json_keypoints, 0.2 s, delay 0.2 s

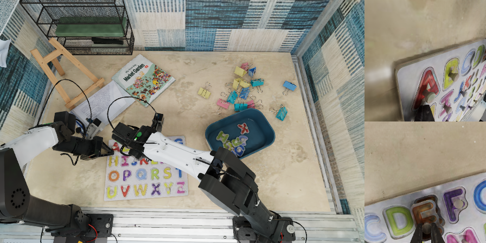R 276 69 35, 34 -5 -94, -21 -98 -2, 8. L 249 244 18, 3 -64 -77, 6 -77 64, 0. Camera 47 -41 791, 40 2 -92, 2 -100 -1
{"right": {"points": [234.5, 75.4, 147.8, 278.7, 82.7, 35.6, 272.8, 55.5, 35.0]}, "left": {"points": [245.4, 320.6, 110.2, 249.5, 236.1, 24.5, 248.3, 251.4, 11.7]}}

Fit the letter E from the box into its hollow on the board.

{"right": {"points": [233.4, 74.6, 146.2, 275.9, 78.6, 33.5, 271.4, 57.9, 33.1]}, "left": {"points": [242.0, 322.2, 102.2, 243.2, 243.1, 11.5, 241.7, 259.2, -0.3]}}
